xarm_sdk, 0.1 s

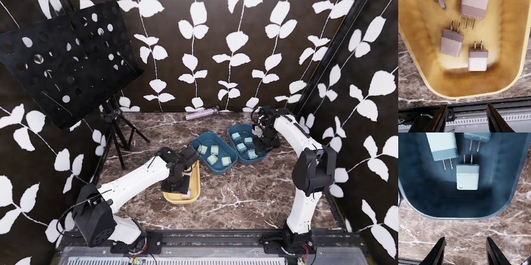R 367 -245 124, -2 0 -100, 24 -97 0, 50. L 172 146 119, -1 0 -100, -12 -99 0, 51. Camera -129 59 867, 64 0 -77, 0 -100 1
right.set_servo_cartesian([366.6, -244.9, 124.1, -179.9, 1.0, 14.0])
right.set_gripper_position(449)
left.set_servo_cartesian([171.7, 145.6, 119.5, -179.9, 0.4, -6.6])
left.set_gripper_position(459)

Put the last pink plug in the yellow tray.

right.set_servo_cartesian([366.5, -244.9, 124.1, -179.9, 1.1, 14.1])
right.set_gripper_position(450)
left.set_servo_cartesian([166.9, 149.7, 127.4, -179.3, 0.6, -6.7])
left.set_gripper_position(451)
